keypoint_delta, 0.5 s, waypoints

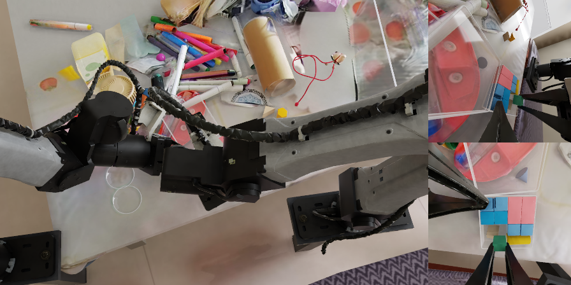R 7 663 196, -12 96 26, 88 -2 48, 18. L -50 666 245, 83 54 13, 53 -72 -44, 0. Camera 700, 0 93 38, 100 0 0

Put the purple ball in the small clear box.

R501490500486499493512499506 L497507498494509499493509498
